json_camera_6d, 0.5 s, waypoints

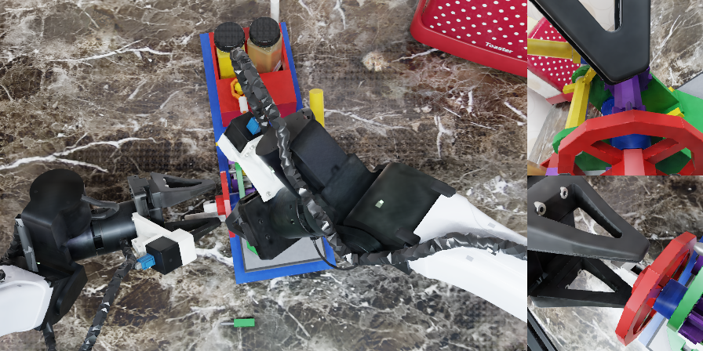R -26 52 721, -61 14 78, 69 -41 60, 21. L -73 38 772, 94 -22 27, 10 91 40, 50. Camera 853, -1 -36 -93
{"right": {"position": [-0.026, 0.052, 0.721], "rotation": [-0.401, -0.903, -0.154, 0.686, -0.408, 0.603], "gripper": 0.021}, "left": {"position": [-0.073, 0.038, 0.772], "rotation": [0.334, 0.346, -0.877, 0.101, 0.912, 0.398], "gripper": 0.050}}

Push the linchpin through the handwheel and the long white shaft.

{"right": {"position": [-0.026, 0.052, 0.721], "rotation": [-0.401, -0.903, -0.155, 0.685, -0.408, 0.604], "gripper": 0.021}, "left": {"position": [-0.126, 0.066, 0.744], "rotation": [0.381, 0.290, -0.878, 0.109, 0.929, 0.354], "gripper": 0.051}}
